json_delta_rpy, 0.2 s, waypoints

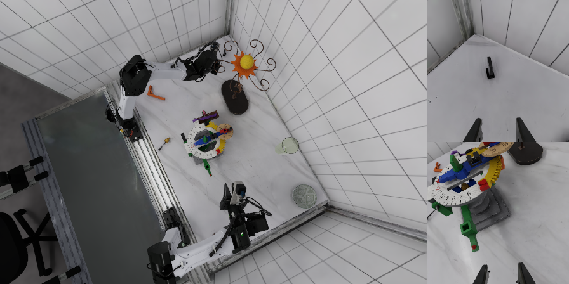R 331 -227 196, 23 79 -57, 86 -44 -26, 29. L 585 388 96, 73 41 -55, 52 -85 5, 33. Camera 297 -149 976, 8 16 -98, 89 -45 0

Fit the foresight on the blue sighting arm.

{"right": {"position": {"x": -8.7, "y": 7.1, "z": 12.6}, "rotation": {"roll": 3.4, "pitch": -2.4, "yaw": 3.1}}, "left": {"position": {"x": 21.0, "y": 18.1, "z": -13.4}, "rotation": {"roll": 3.2, "pitch": -1.4, "yaw": 10.1}}}
